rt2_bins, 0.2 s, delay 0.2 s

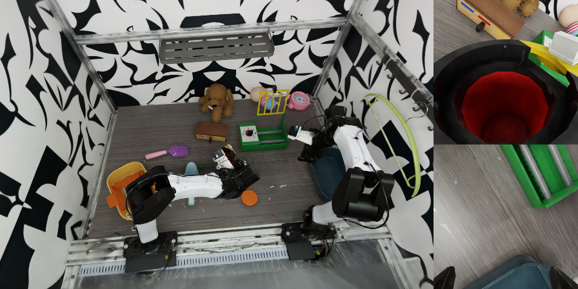R 283 -325 164, 29 24 -93, 86 -49 14, 86. L 258 -26 121, 81 -6 -58, 23 -88 42, 62. Camera -181 50 940, 56 -3 -83, -8 -100 -2

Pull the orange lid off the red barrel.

0 128 128 128 128 128 128 0 131 108 124 143 120 116 193
